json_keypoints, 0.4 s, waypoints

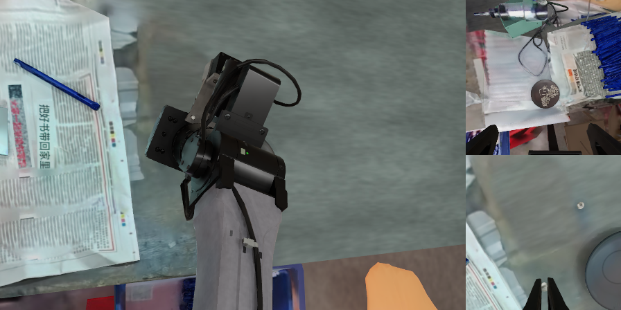R 480 -341 53, 31 -6 -95, -19 -98 0, 8. L 276 295 309, 45 0 -90, 0 -100 0, 92. Camera 333 -144 715, 19 -38 -91, 10 -91 40
{"right": {"points": [443.2, -334.4, 166.9, 482.5, -327.4, 52.8, 477.1, -355.1, 52.8]}, "left": {"points": [223.0, 295.0, 416.2, 276.6, 239.2, 308.7, 276.2, 351.2, 308.7]}}

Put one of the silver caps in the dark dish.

{"right": {"points": [432.0, -381.0, 164.2, 470.5, -379.0, 50.1, 466.3, -398.5, 50.1]}, "left": {"points": [222.8, 294.9, 416.3, 276.5, 239.1, 308.9, 276.1, 351.1, 308.9]}}
